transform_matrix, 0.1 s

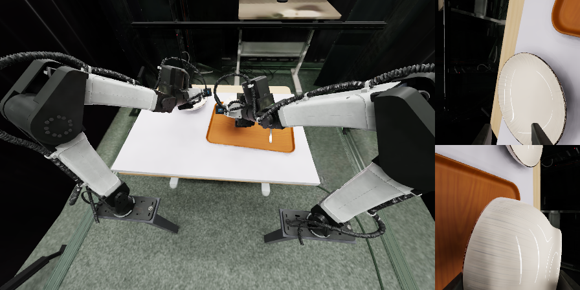R 379 -54 119, 72 35 -60, 65 -1 76, 74. L 461 152 123, 84 -14 -52, -54 -18 -82, 34. Camera -97 -29 559, 56 8 -82, 9 -100 -3
right matrix: -0.259 0.645 0.719 0.379 0.937 -0.014 0.350 -0.054 0.236 0.764 -0.601 0.119; gripper: 0.074
left matrix: -0.016 -0.540 0.842 0.461 -0.974 -0.183 -0.136 0.152 0.227 -0.822 -0.523 0.123; gripper: 0.034

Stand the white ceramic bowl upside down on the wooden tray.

right matrix: -0.240 0.405 0.882 0.396 0.969 0.038 0.245 -0.039 0.065 0.914 -0.402 0.125; gripper: 0.034
left matrix: 0.034 -0.590 0.806 0.454 -0.978 -0.188 -0.096 0.158 0.208 -0.785 -0.583 0.105; gripper: 0.035
